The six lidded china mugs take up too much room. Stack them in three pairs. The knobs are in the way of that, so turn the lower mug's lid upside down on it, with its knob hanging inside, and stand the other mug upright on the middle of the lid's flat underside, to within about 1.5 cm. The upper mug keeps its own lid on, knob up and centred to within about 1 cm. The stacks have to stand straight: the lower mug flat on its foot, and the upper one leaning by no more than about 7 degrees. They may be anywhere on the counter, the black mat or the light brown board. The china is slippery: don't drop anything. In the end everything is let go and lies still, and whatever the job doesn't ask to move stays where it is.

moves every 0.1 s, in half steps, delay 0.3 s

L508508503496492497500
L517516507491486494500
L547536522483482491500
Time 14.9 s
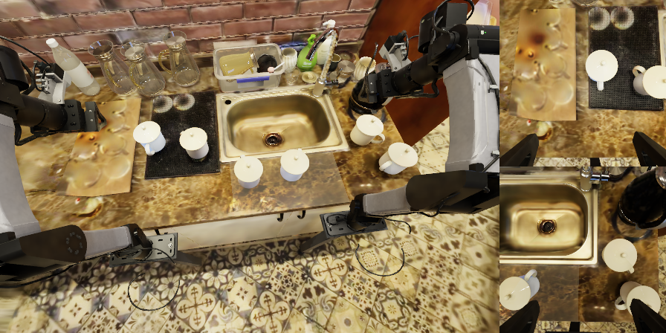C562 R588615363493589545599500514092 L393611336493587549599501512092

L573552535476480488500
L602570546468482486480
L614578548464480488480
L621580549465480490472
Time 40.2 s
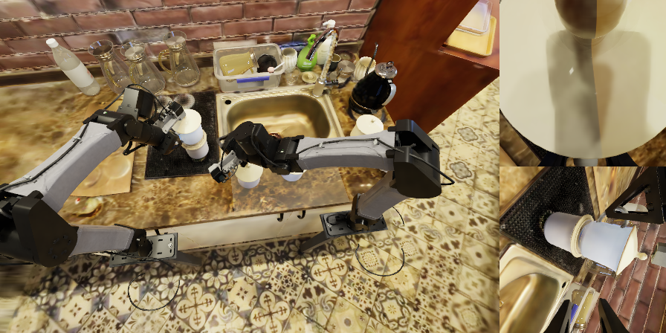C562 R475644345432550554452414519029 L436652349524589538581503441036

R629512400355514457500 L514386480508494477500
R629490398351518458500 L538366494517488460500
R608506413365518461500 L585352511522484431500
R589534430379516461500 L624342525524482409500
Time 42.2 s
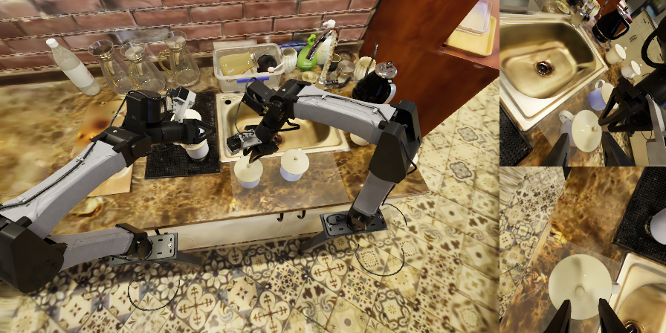C562 R497652333456587476450498586029 L471631346578548540563439451033

L500490500
hold
hold
hold
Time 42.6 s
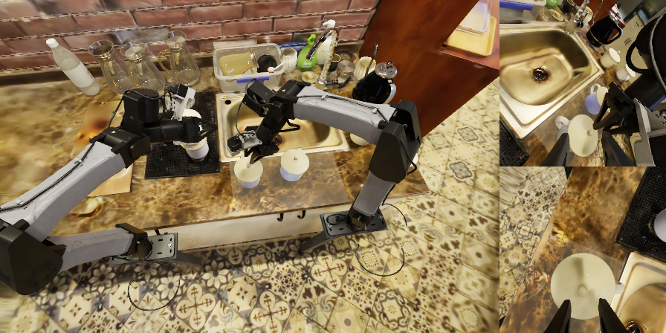C562 R497653333457587476450499586029 L471628346579545541561440448033

R491512503504502503500
R485522504505502507500
R482534501505502507500
R475532502507502509500
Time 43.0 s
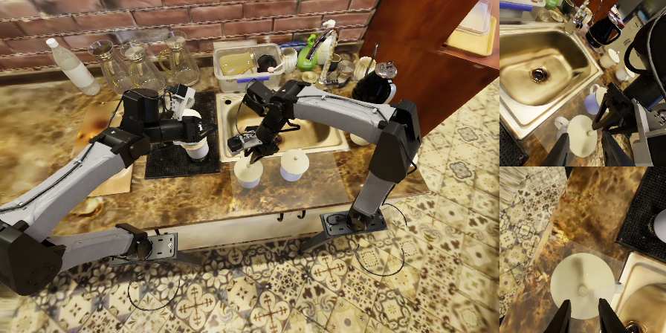C562 R497653332457587476449499586029 L471628346579545541561440448033

R473526502507502507500
R476524500505502505500
R480514499503502505500
R483508495
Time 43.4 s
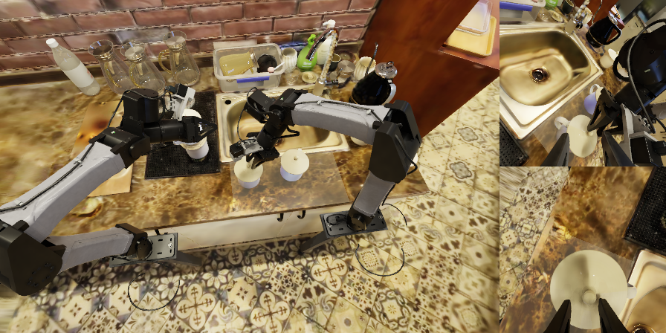C562 R498660332458587475449501586029 L471628346579545541561440448033

R484502497
R482498497
R484498497504500503492
R484498497504500503492
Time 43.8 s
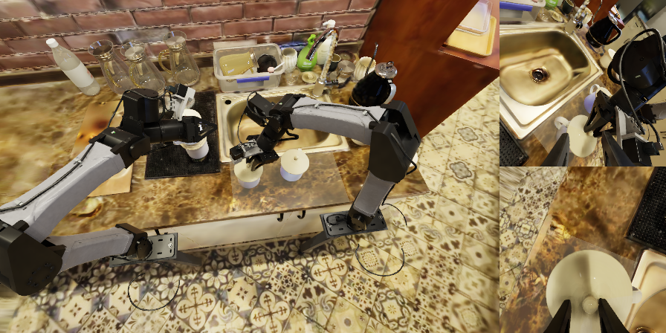C562 R498662332458587475450500586029 L471628346579545541561440448033

R487498496502500502488
R489498496502500500492
R492498499502500500490
R494500499502500500494
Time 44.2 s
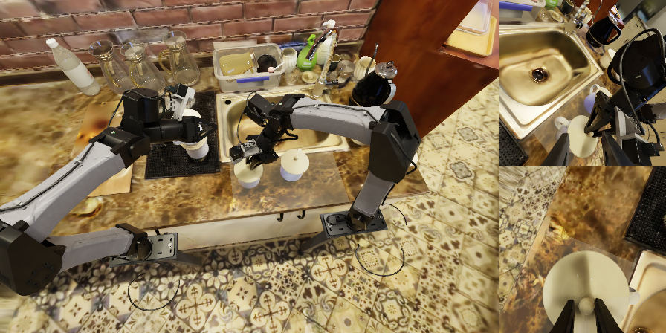C562 R497662331457587476450499586019 L471628346579545541561440448033

R496500501502500498487
R499502504502500498487
R505486505502500498488 L520484491496508485500
R510472504503496496490 L537466484493516470500
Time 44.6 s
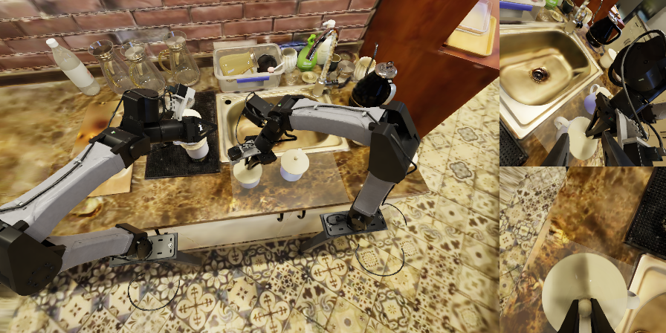C562 R496662330457587475449500586012 L471628346579545541561440449033

R512436514518486513490 L562458468486530453500
R514402525533478530490 L581456453480540440500
R533366534556468552490 L588484446475544445500
R552332539575464570490 L587508444469544454500
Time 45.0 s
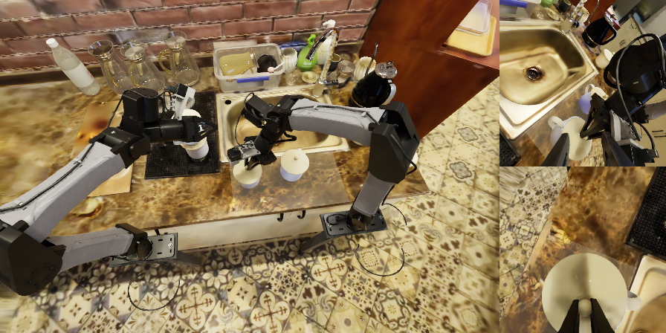C562 R496661330458587475448499586012 L474625344585538537553432449033

R567338534575470570490 L570522461478530474500
R562358527570474565490 L553532477488518490500
R546402516549482547490 L529522485497510495500
R536434512531490532490 L516518491500506498500
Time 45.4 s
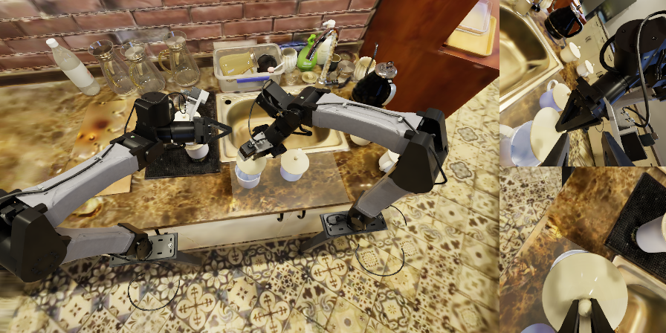C562 R504644335440580492443465574012 L487625338596523516527415454033

R517454505520494524490 L507514493
R506462503515494519490 L505514493
R500462500513494518490 L505516493
R498460502511494518490 L505516493
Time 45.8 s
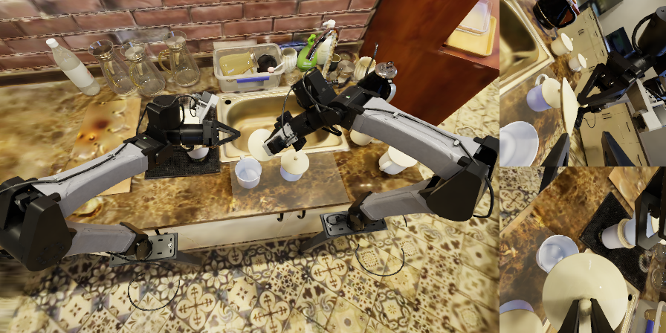C562 R511635337430572502446446565012 L490626337597522513525414455033

R498460502511494516490 L505516495
R500462502511496516490 L503512496
R500466500510496514490 L501504496
R498476500507498509490
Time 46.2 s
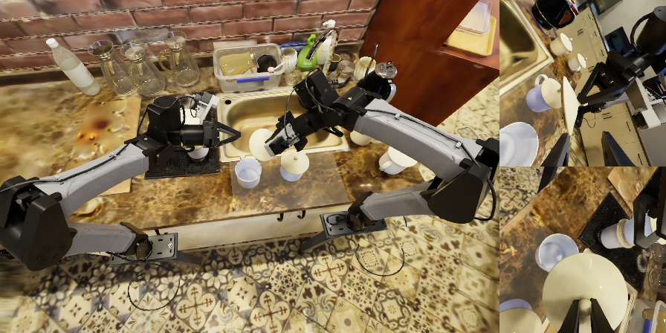C562 R511635337429571502446444563012 L491628337597521512525414455033

R498490500
hold
hold
hold
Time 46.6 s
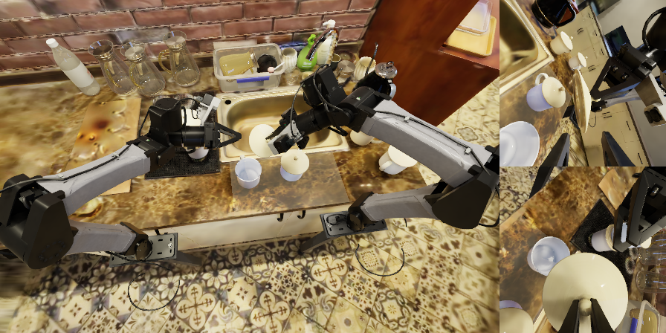C562 R511630337425566504449438560012 L491628337597521512524414454033

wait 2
L512504502502496502500
L524510504503490507500
L534512504503490507500
L534512512503490505500
L531512520501490504500
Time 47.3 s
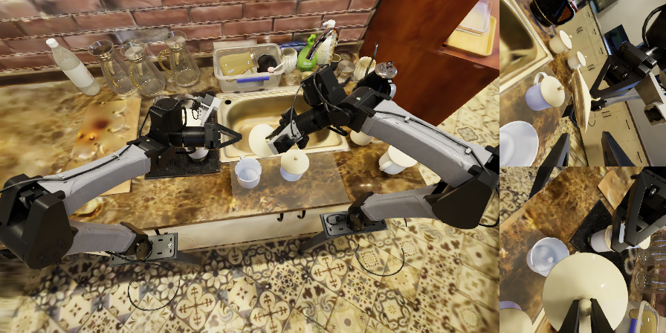C562 R511630337425566504449438560012 L493629335597521510524414454033

L529506521502492502500
L521496522502492500500
L512486522504492499500
L506478525507492497495
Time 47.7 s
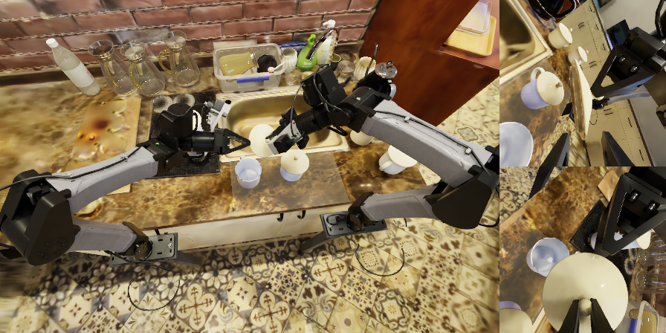C562 R511630337425566504449438560012 L498633333596525509526415455033

L506478523507492497495
L506478523507492497492
L506478523507492497494
L504478523507492497491
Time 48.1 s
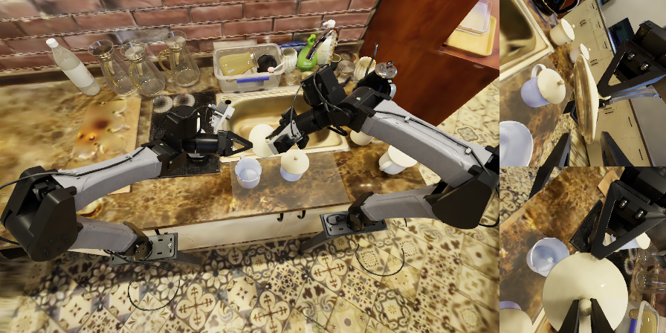C562 R511630337425566504449438560012 L499634333596525508526414456028

L504478523507492497493
L504482521506492499490
L503490517504494499493
L501498508500496500493
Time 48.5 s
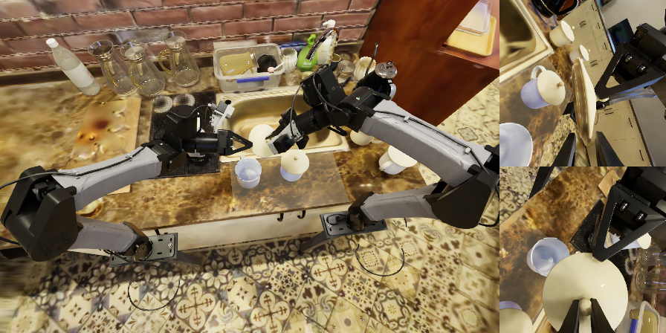C562 R511630337425566503449439560012 L499632334596525510526415455017

hold
L500498500500500500493
L500496498500502500495
L500496498
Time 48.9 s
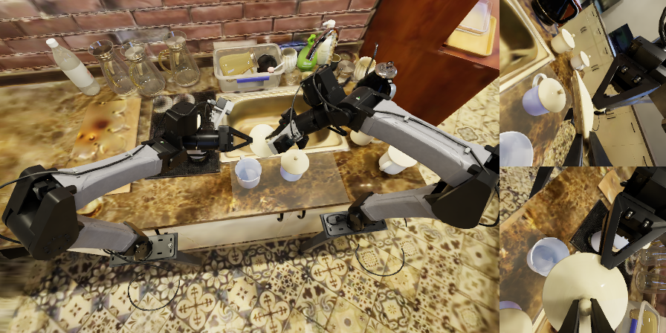C562 R511630337425566504449439560012 L499631336596524513528415454006

hold
hold
hold
hold
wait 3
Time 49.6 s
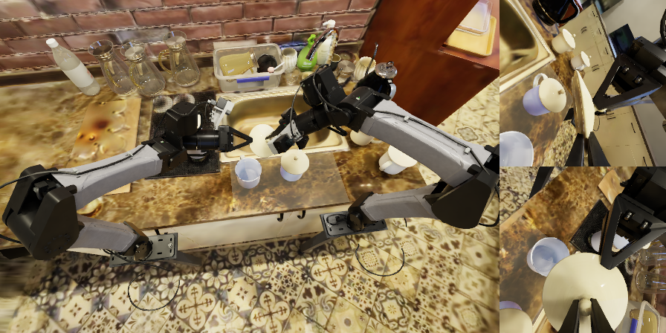C562 R511630337425566504449439560012 L499631336596525513528415455005

hold
hold
R500500500500500500514
hold
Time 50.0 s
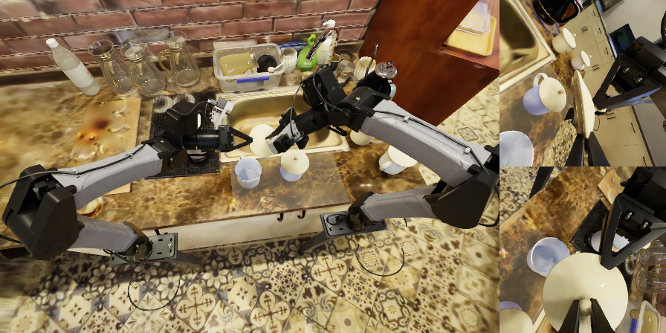C562 R511630337425566504449439560012 L499631336596525513528415455005

R500500500500500500516
R500500500500500500505
R518494487494500497500
R535488476489500492500
R559472476481516493500 L488518510524492514496
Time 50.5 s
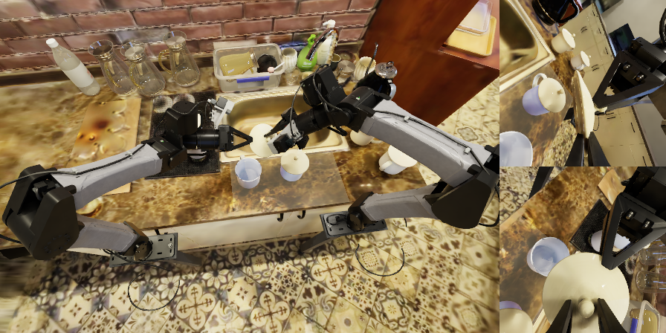C562 R511630337425566504449439560029 L500631336596525513528415455005

R579456477477532494500 L478534523546484528496
R606466486466570498500 L461546528577476550496
R623482495455600500500 L447550525600472566496
R634514497449618503500 L441538510618476579496
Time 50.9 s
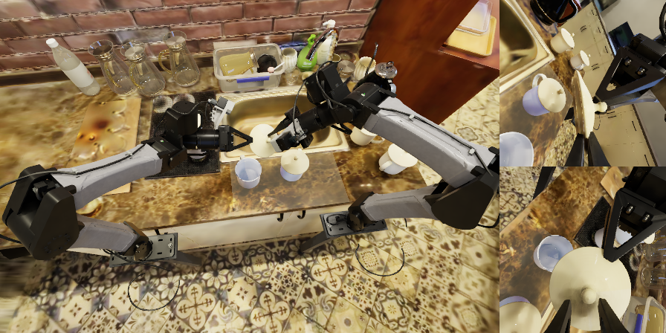C562 R516628337427569505452444567029 L499632337595526515530420448005

R638550497442624504500 L438534504627478589496
R636572497442626506500 L443528500626480593496
R634574499446626509500 L445524501626482595496
R632574498451626512500 L447520499623480596496
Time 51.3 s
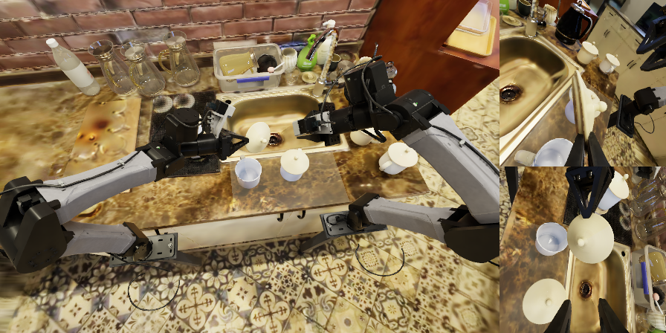C562 R536622338433568531495455589029 L495634338584537539551467421005

R632574498455628515500 L448512497621480598496
R631576496461628516500 L452502494621480596496
R629576494465628516500 L452488494622480592496
R629574494471628517500 L455486490617478587496
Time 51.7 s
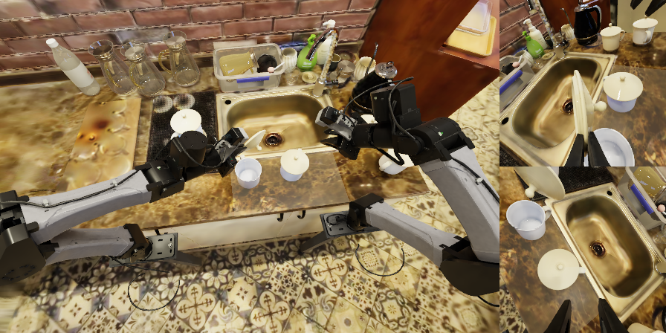C562 R556630338455573551553476581029 L493637332568540561548539421005

R629572494475630516500 L458486485611476584496
R627570495479630517505 L467512482592478569496
R625570495481630517505 L473542479571480559496
R627568495487632516500 L472574487538484541496
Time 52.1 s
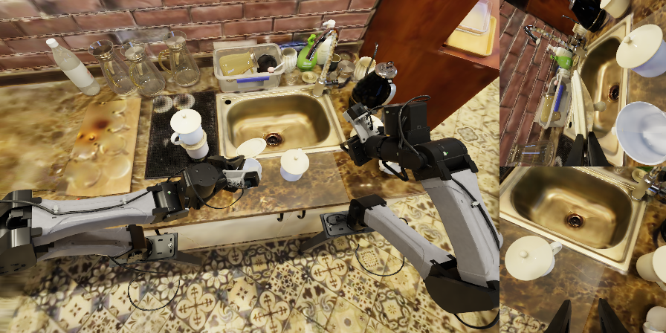C562 R574638337484578561593492536029 L493637326556527579516589458005

R625568495491630515500 L470584495514488525496
R622572501494628513500 L469554503505488507496
R620570509500626510500 L471528505502488500496
R612572511501610506500 L473506505505488497496
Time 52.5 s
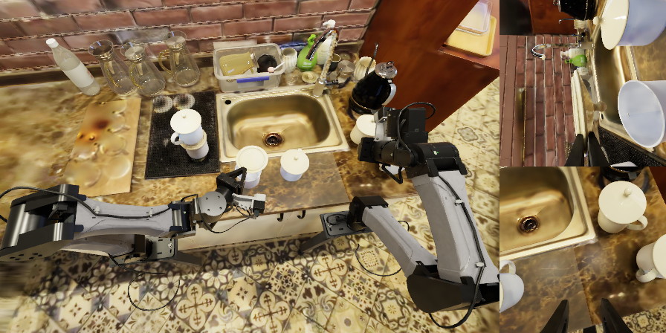C562 R592648336514584553596501472033 L494649321550522584489598481005

R602574509502596502500 L475500506505488497496
R575570499498564500500 L473504505502488498496
R551566488492538499500 L473508505502488500496
R529544487494518497500 L475508504502488500496
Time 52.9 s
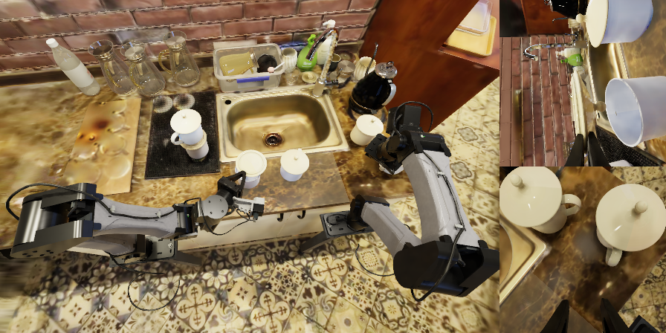C562 R608659337534588533565503424033 L494651321550522584489598481005

R518524489497510495500 L481504503502490498496
R512514492497506493500 L489500502500494498496
R510514490497504495500 L496500501
R510514488495504495500
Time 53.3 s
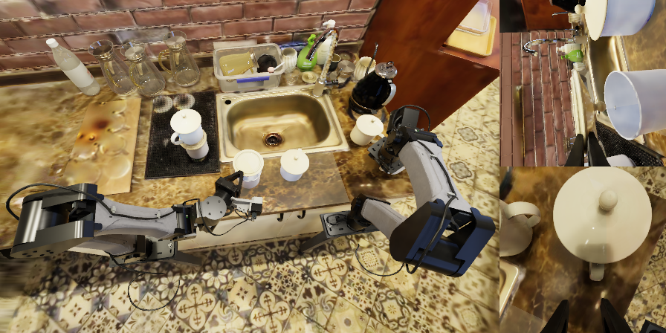C562 R613666337536590525553502415033 L491652322546521586489598482005

R510514488495504495500
R508512487495502495500
R506508491
R503504494
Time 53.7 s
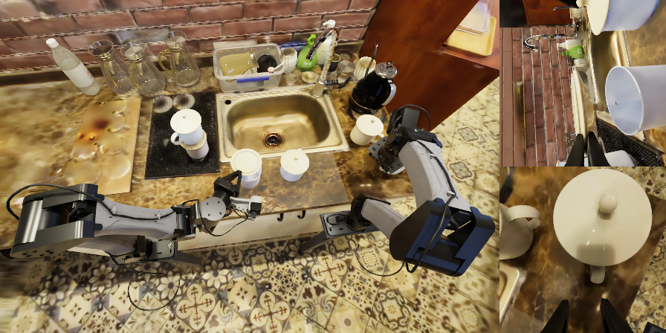C562 R613667337537590524552501414033 L490652322545520587490598482005

hold
hold
hold
hold
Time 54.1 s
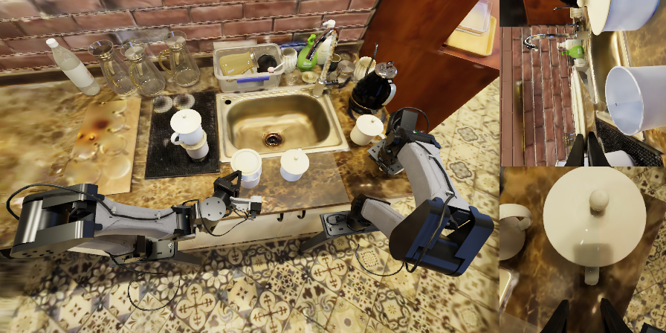C562 R614668335539589522551499414033 L490652322545520587491598482005

R507502509504496499500 L506502499503500492496
R515506519507492497500 L510504500507500485496
R527516521509492497500 L513526498506500489496
R532524524509492497500 L509542497505500493496
R527534523506494501500 L504536499505500497496
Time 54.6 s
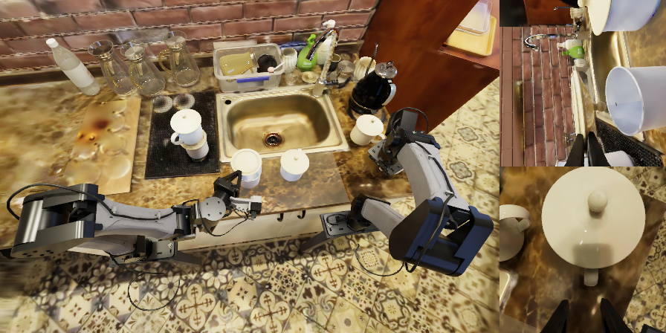C562 R615668335540589522551499414033 L491653322546519587492598482005

R518540525506494503500 L500526500502500498496
R506536523505494505500 L500512500
R501532518503494507500 L502508500503498494496
R496520513503494507500 L500518502502498498496
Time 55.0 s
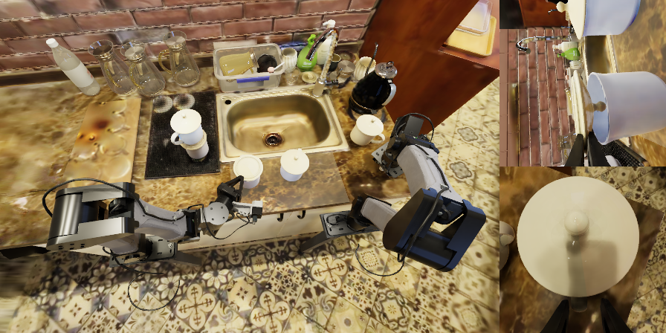C562 R621674335543588521549497413033 L491662321546520587490598482005

R492512509503496509500 L498522502
R490506508503494509491 L496516501502498500496
R488504510503494509491 L496510501502498500496
R488504510503494507490 L494506501
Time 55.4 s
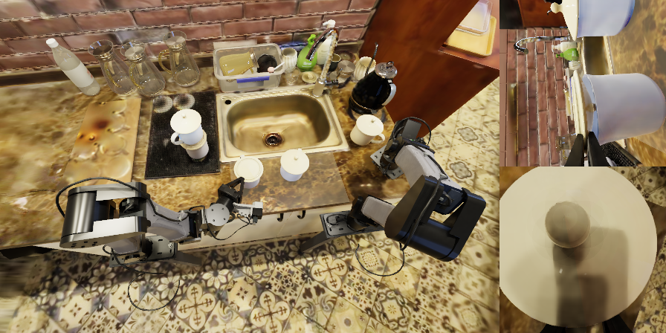C562 R623678336543588520549496413033 L492664321546520586490598482005

R488504510503494507494 L494506501
R488504508503494507493 L496506501
R489504506501496506495 L496506501
R491504507501496504492 L496506501
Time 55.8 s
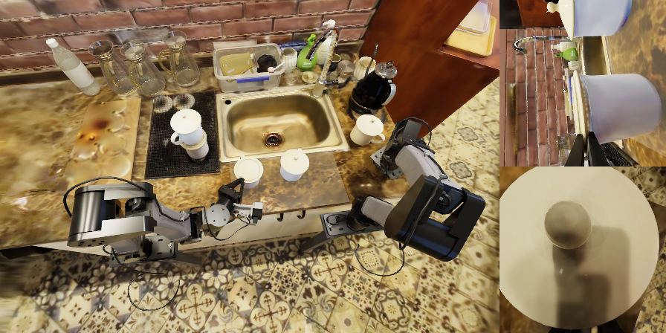C562 R622678336542588521549497413020 L492664321546520587491598482005

R495502505501498504494 L496506501
R495502503501498504484 L496506499501500504514
R495502503500498502484 L496506499
R492498497497498504484 L494506501501498506512
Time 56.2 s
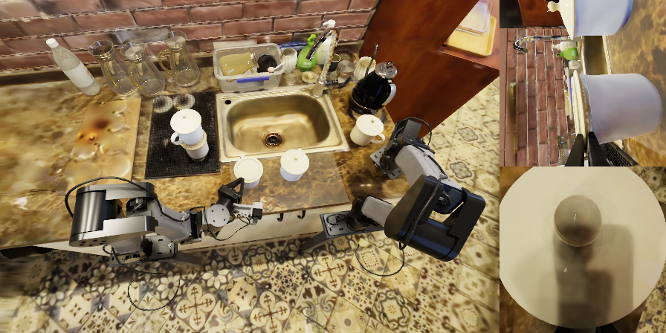C562 R622678336541589522550498413016 L492664321546519587492598483005

R491494492495498505490 L490516500498498512500
R492482490495500505490 L474522485497494516500
R491470492495498505490 L460526473497492520500
R493462495 L432532458495490530500
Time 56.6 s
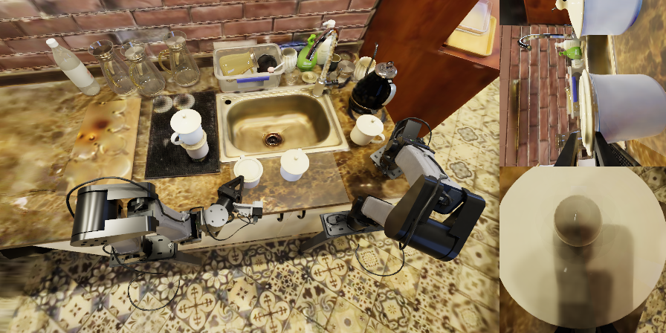C562 R622678336541589522550498413016 L491663322545517588495599484018

R499460496 L415524453494486534500
R495460493498498498490 L406472457494484521511
R489458492499496496490 L399436464495482515511
R476450486499490496490 L427414475495488495507
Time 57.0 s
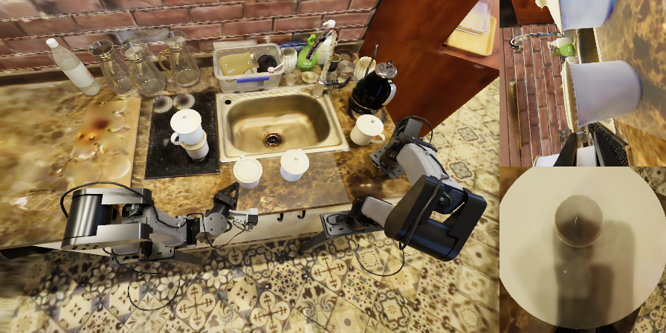C562 R620677335536591520551498414016 L485667315542523588484597483018

R465442480497486495490 L459418481495494483500
R455428478499478494490 L481458491497498493500
R451416479501476492490 L495476495
R444402482506468489490 L498486500
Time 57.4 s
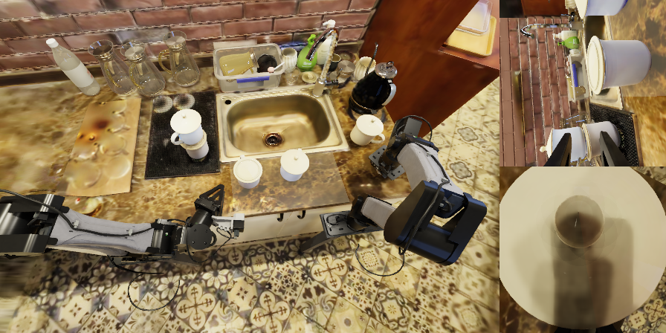C562 R615676332532593517556496417016 L475652309541521589492598480029

R438396481508464489490 L500486500
R430392482510458490490 L502482500
R426388483512456490490 L504480501499498494500
R420388490514450490490 L504482501499498494500
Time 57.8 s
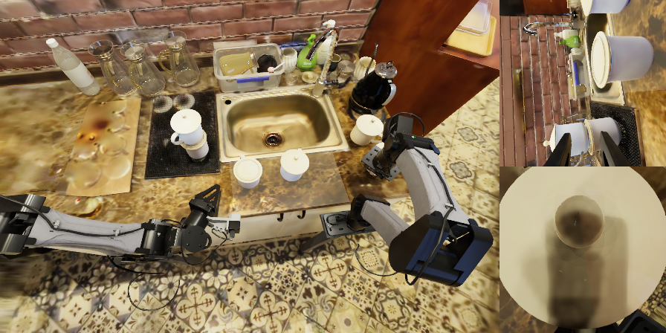C562 R603667330526594522573496432016 L474652308541522589491598480029

R421388497518448491490 L502488500
R420392503520446491490 L500496500
R417396508522446492490
R407400512521444494490
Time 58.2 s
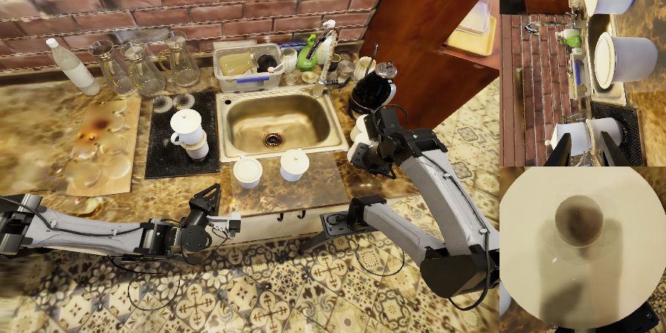C562 R584654328513594532593499464016 L475650308540522589493598479029

R398404515523442496490
R388408513524442502490
R378412514525440506490
R366422510527438509490
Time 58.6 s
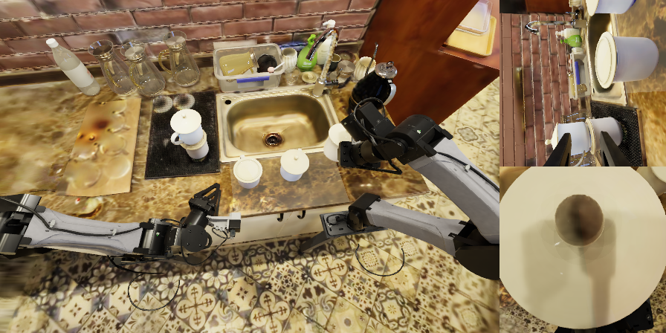C562 R565642327498593536600500505016 L474650308540522589493598479029

R351430507526434513490
R339442503525434519490
R333448502523434522490
R342454501522440524490
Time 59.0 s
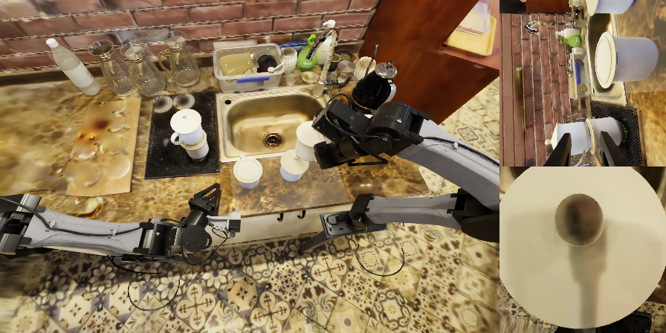C562 R545637325487593533591498541016 L474650308540522589493598479029

R346458500520444526490
R364468503520456528490
R375474505517464529490
R407486508517478529490
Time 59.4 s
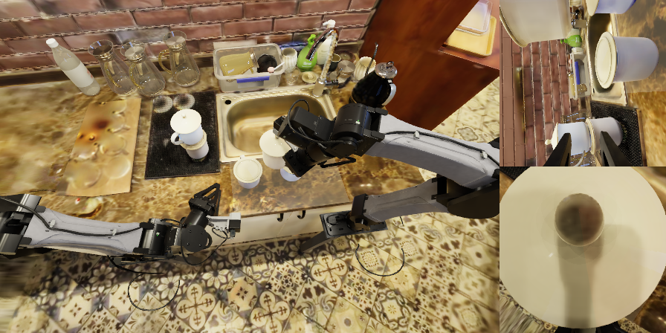C562 R524640321477594527572498569016 L474650308540522589493598479029

R433498513516490525490
R463506512513498518490
R484510509510500512490
R484492511510502512490
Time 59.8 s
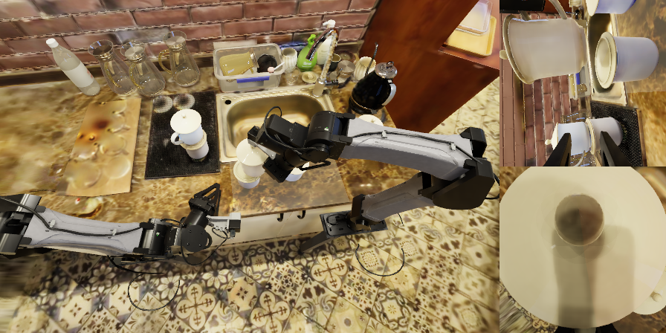C562 R512644320470592524561500579016 L474650308540522589493598479029

R478476512511502516490
R473464516513502518490
R473464516513502518490
R473464516513502518490
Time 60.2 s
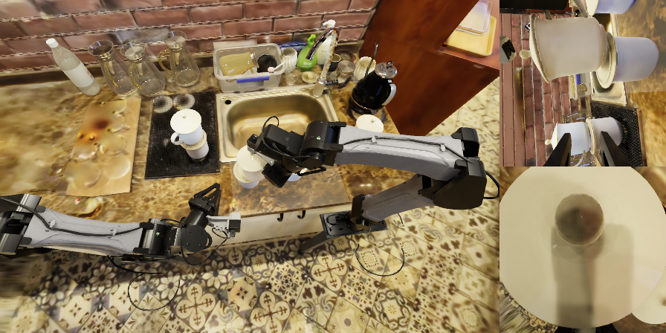C562 R514650319473594523561499579016 L474650308540522589493598479029

R475464514513502518490
R477466514511502516490
R483468513510502514490
R492472513510502510490
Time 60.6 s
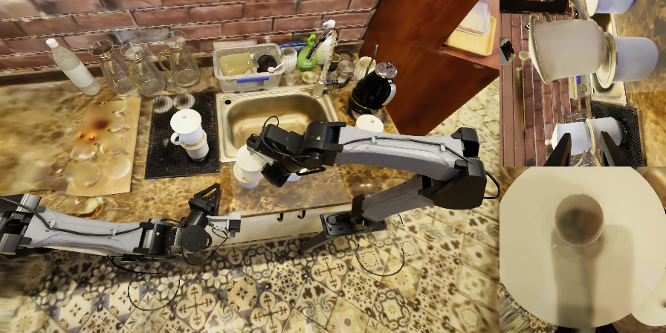C562 R512650320470593523561499580016 L474650308540522589493598479029

R496474510509502508490
R499478508507502505490
R497486506
R497492504
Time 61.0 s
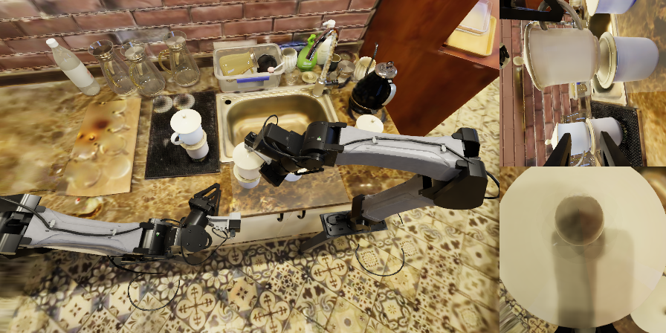C562 R511648321467591526561499579016 L474650308540522589493598479029

R496494501
R496494499
R498496500
hold
